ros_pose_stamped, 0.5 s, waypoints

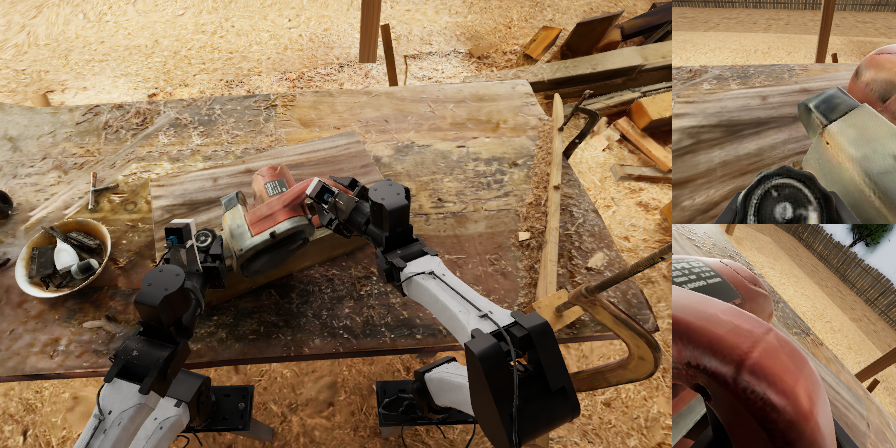R 362 -35 226, 75 62 -23, 64 -58 51, 60. L 263 197 211, 97 -2 -25, -2 -100 0, 50. Camera -101 -49 826, 54 -1 -84, -3 -100 -1
right_pose: {position: {x: 0.3616, y: -0.0351, z: 0.2264}, orientation: {x: -0.637, y: -0.456, z: -0.620, w: 0.046}}
right_gripper: {position: 0.0596}
left_pose: {position: {x: 0.2633, y: 0.1970, z: 0.2111}, orientation: {x: 0.789, y: -0.008, z: 0.614, w: 0.004}}
left_gripper: {position: 0.0499}

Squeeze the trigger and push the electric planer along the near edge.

right_pose: {position: {x: 0.3386, y: -0.0008, z: 0.2054}, orientation: {x: -0.626, y: -0.499, z: -0.594, w: 0.085}}
right_gripper: {position: 0.0534}
left_pose: {position: {x: 0.2554, y: 0.2447, z: 0.2059}, orientation: {x: 0.790, y: 0.037, z: 0.609, w: -0.057}}
left_gripper: {position: 0.0077}
